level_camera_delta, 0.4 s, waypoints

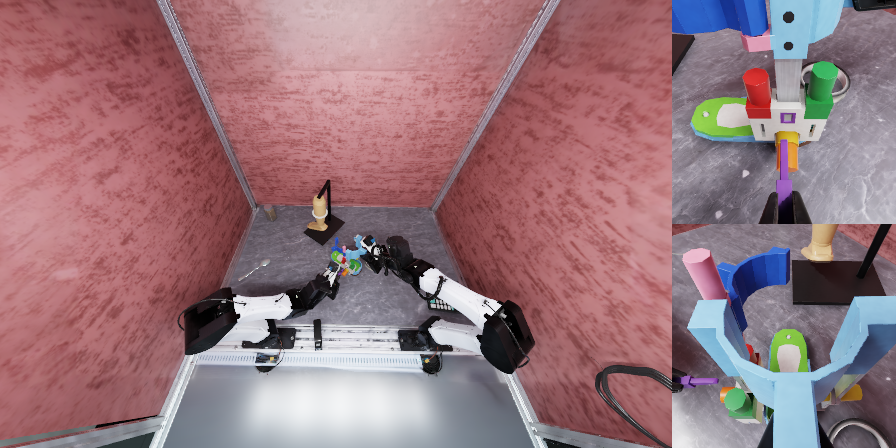R 126 695 410, -66 55 51, 60 -4 80, 14. L 14 764 345, 55 46 70, 80 -6 -59, 8. Camera 873, 1 77 64, 100 -1 0

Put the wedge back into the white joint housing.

R500500500500500500486 L507500506497501503492
